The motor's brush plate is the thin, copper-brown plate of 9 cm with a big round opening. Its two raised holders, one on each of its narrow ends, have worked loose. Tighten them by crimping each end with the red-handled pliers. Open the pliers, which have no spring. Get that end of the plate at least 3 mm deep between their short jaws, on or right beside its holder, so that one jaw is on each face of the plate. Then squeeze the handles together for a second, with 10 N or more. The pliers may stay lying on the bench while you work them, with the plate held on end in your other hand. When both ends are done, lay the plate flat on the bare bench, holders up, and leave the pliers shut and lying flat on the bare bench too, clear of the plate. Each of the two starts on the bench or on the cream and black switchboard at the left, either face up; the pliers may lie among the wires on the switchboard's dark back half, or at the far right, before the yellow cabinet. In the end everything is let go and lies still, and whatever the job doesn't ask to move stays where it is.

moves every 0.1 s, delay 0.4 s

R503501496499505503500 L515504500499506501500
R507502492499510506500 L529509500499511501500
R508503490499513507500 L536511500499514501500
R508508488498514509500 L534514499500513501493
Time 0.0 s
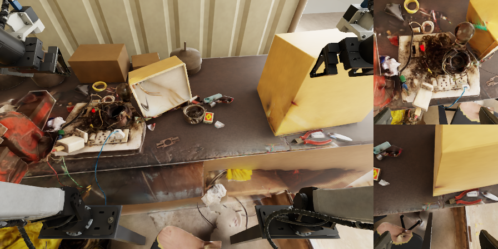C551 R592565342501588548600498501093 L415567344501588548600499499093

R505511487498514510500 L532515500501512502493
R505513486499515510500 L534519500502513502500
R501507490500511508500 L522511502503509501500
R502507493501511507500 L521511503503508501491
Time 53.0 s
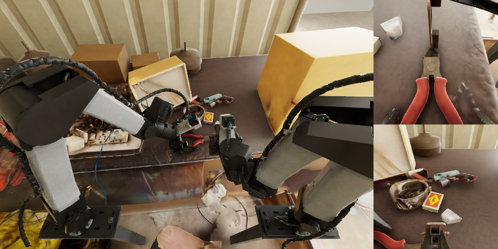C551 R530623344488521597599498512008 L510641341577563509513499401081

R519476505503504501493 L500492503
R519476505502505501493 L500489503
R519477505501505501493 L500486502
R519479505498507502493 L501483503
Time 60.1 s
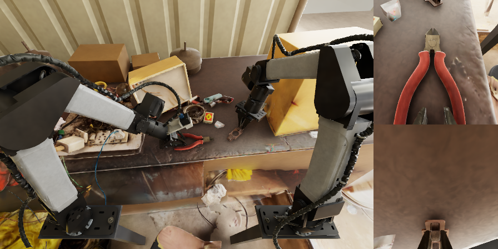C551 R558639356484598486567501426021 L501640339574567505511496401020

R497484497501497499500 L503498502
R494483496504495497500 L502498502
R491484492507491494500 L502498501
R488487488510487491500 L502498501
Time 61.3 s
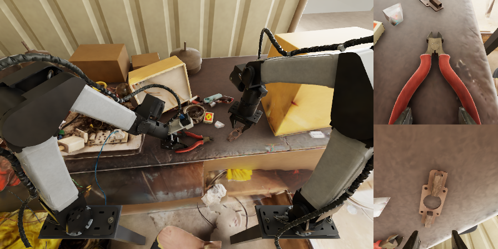C551 R551632349497600495584500446036 L502640341576565506509499400051

R501501502502428500500 L501499500500500500493
R501501502502427500500
R500501502502427500500
R500501502502427500500
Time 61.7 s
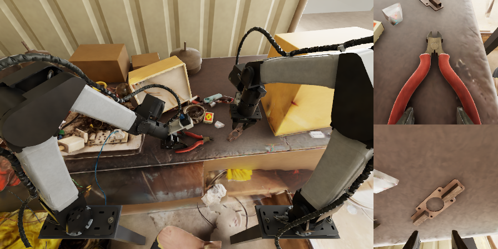C551 R552632349499600497600501502036 L502640341575565506509499400044

R500501502501427500500 L501499501
R500501501501427500500 L501499501
R499501501501427501500
R499501501501427501500
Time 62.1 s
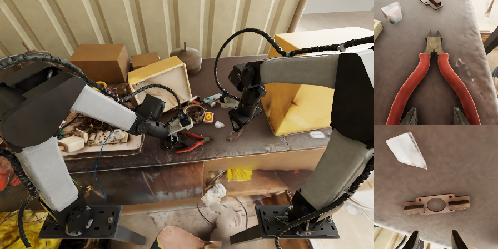C551 R552632349500600497576501565036 L502641340575566506509498400040

R499501501500427501500
R499501500500427501500
R494501495502442496500
R489501491504458493500
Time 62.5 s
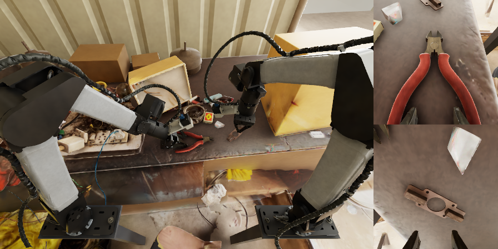C551 R553632349502600498518501598036 L502640340575566506509498400040

R487500488506472491500
R490499492505483494500
R494499496505489494500
R496500497505491495500
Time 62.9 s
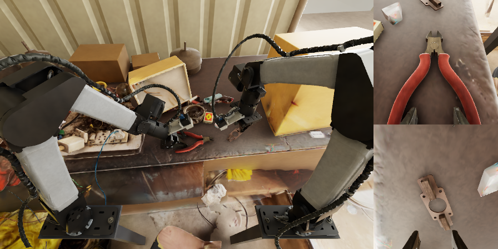C551 R553632349503600500458502591036 L502640340575566506509498400040

R496501495505492494500
R493500493504491494500
R493499494505492495500
R494500495505493495500
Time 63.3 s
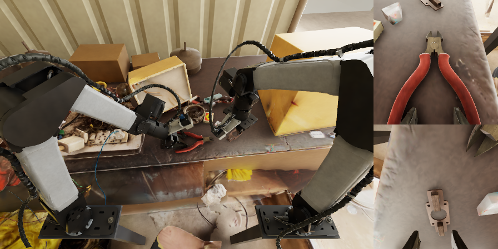C551 R549632346509599505442501581036 L502640340575566506509498400040

R497500496503495496500
R498500499502497497500
hold
hold
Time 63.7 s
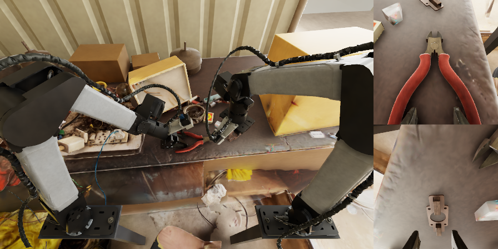C551 R547632344514598510436501577036 L502640341575565506509498400040

hold
hold
hold
hold
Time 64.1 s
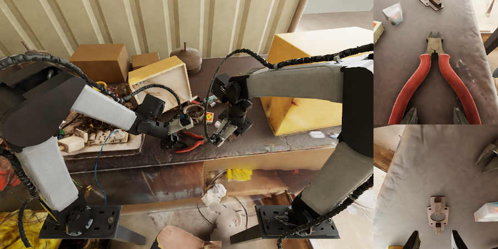C551 R547632344516598512434501575036 L502640341575565506509499400040

hold
hold
hold
R500510499500499500495 L500496500
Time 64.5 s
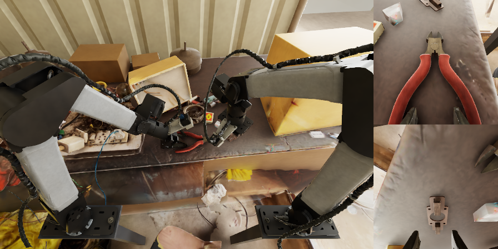C551 R546632344517598513433501575036 L502640341575565506509499400040

R499517500500499501495 L500493500
R498520501 L500490500
R497517503 L499491499
R496516503 L499487499
R498515501 L499484498
R498514500 L499481499
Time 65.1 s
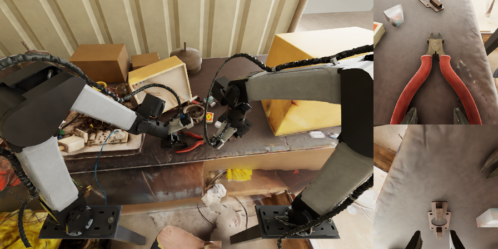C551 R547634343517598513433501574031 L502640341576565506509499400040

R499513500 L499481499
R499513499 L499483499
R500513499 L499484498
R500513498 L498485498
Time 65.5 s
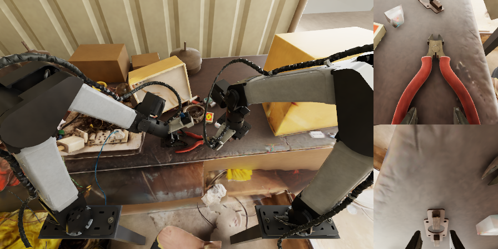C551 R546637344515598515433499574031 L502639341575566506509498400040

R500511498 L498487497
R500509498 L498490497
R500508498497499499500 L499492498
R500508498497499499500 L499492498
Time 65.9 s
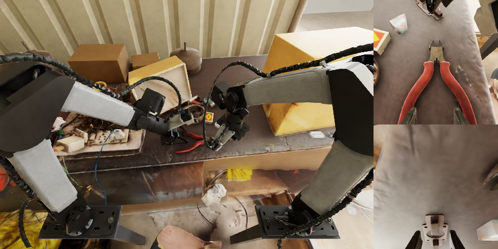C551 R546639344515598515433499574031 L502635341575565506509498400040

R500506499 L499492498
R499502500 L499492499
L499493499
L499496499
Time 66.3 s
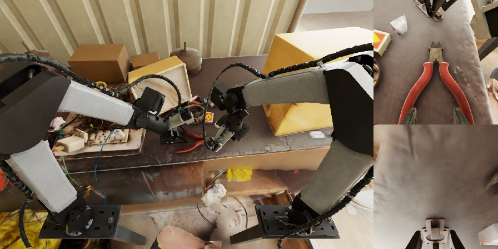C551 R546640344516598515433500574031 L502634341575566506509498400040

hold
hold
hold
hold
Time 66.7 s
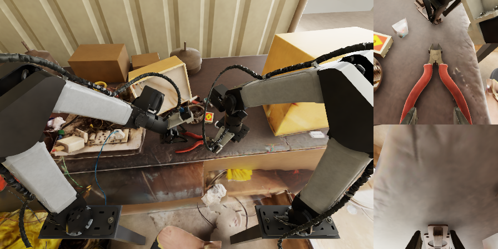C551 R546641343517598513432501574031 L502632341576565506509499400040

hold
hold
hold
hold
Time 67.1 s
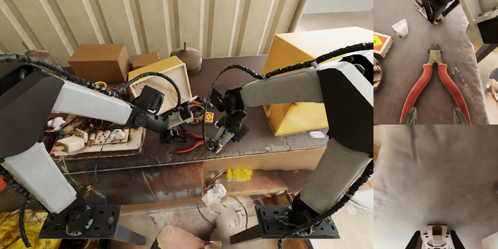C551 R546641344516598514432501574031 L502632341575565506509499400040

R501500499500500500469 L505497500
R500500499500500500469 L510493501
R500500499500500500488 L513495502
R500501499500500500493 L516498503500499499500
R500500499500500500493 L514506503500499498500
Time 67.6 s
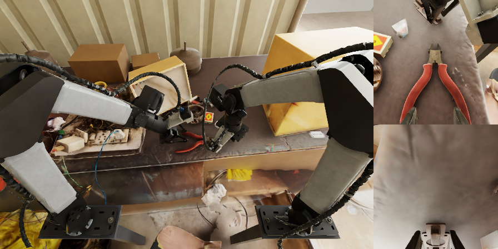C551 R546641344516598514432501574022 L502632341575565506509499400040

R500500499500500500493 L514513505500499497500
R501493500 L510514505499498498540
R501486500 L507512504499499499540
R500479500 L504507503500499499535
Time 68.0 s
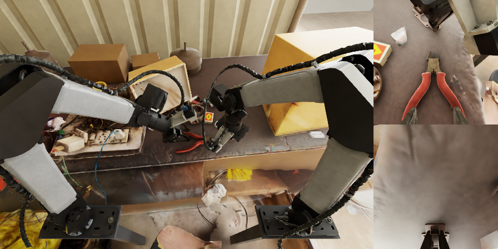C551 R546641344516598514432501573008 L505630340576565506508499400040

R499473501 L503506502500499500514
R499469501 L502507501499499500507
R500468501 L502508501
R501463500 L501508501
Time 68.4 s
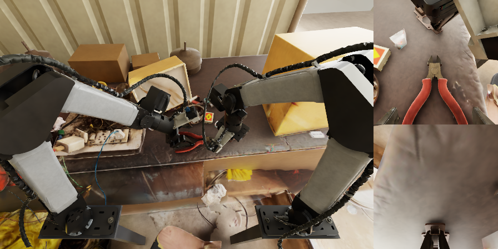C551 R546640343517598512432503573008 L508632341577563506509499400082

R502459499 L500506500
R501456500502503503493 L500502500
R500457500503506505493
R501467499504510508493
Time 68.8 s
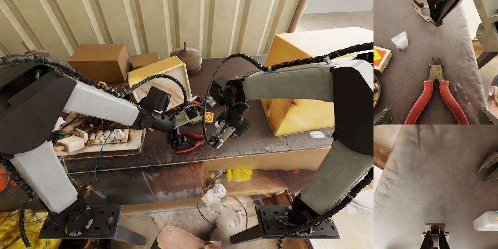C551 R546633344517598513432502573008 L508633342578563506509499400092

R501477498504513511493
R500483499506516514493
R500486502507519516493
R499488504509521518493
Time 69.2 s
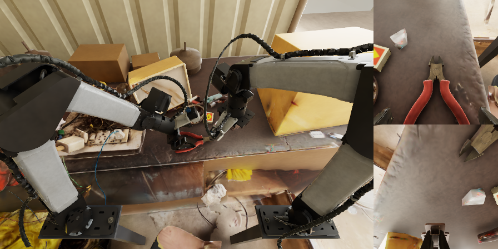C551 R545622345515598515433499574008 L508633342578563506509499400092

R497487507510522520493
R495486508511523521493
R493485510512523522493
R492485511512523522493
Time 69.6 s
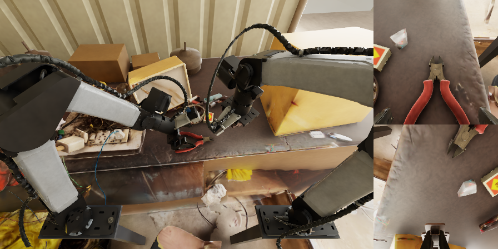C551 R544618344506598517443489582008 L508633342578563507510499400092

R492485513512523522493
R492484514512523523493
R492483514513523523493
R492482514513523524493
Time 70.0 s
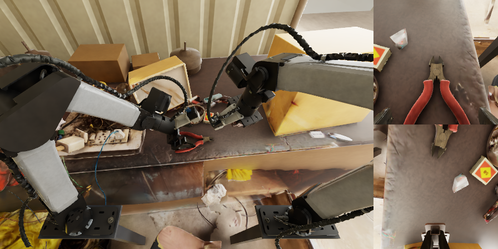C551 R544616343494597524463476590008 L508633342578563507510499400092

R492481515514523524493
R492480517514523525493
R492479518515522525493
R491478518515522525493
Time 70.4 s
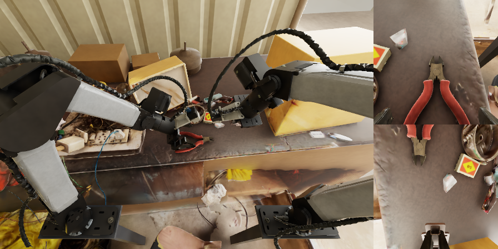C551 R543615344485594532483466592008 L508633342578563507510499400092

R491477518515522525493
R491475518515522526493
R492474518516523526493
R491473518517522525493
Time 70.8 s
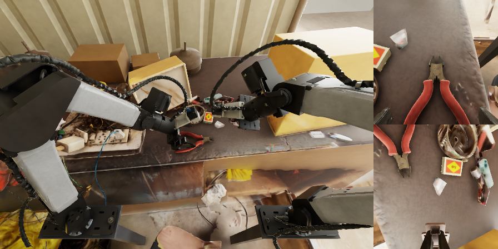C551 R542613345476586545511456589008 L508633342578563507510499400092

R491472518517522525493
R492471517517523526493
R493470516517523527493
R494471513518523527493
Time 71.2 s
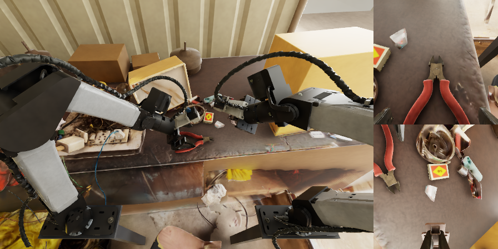C551 R541612346471577557536454581008 L508634342577563507510499400092

R495473512518524527493
R498475510518524528493
R500476510518524529493
R502475510518525529493
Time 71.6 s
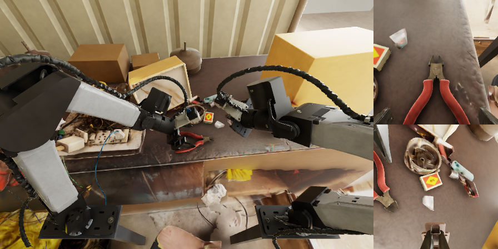C551 R538610346469567568557456569008 L508634342577563506510499400092

R502473510519525530493
R502473510519525531493
R504476510518525531493
R506478509518525531493
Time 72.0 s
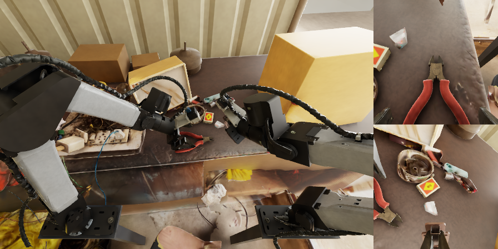C551 R537612345472556578575462554008 L508634342577563506510498400092

R506477507518525532493
R504484502517522529493
R502488498515519527493
R501492497514517524493
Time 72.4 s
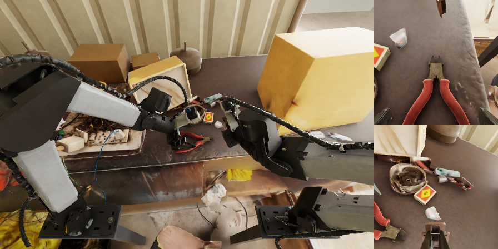C551 R536613345478543588589472536008 L508634342577563506510498400092

R503490500512513520493
R504489504511511518493
R505487505510509516493
R503486505509507513493
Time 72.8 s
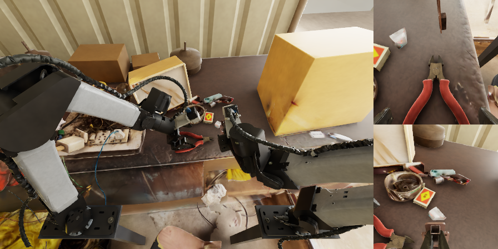C551 R535617343486534593597484520008 L508634342577563506510498400092

R502487504508505512493
R502488503507504511493
R502492502506504510493
R502494502506504509493
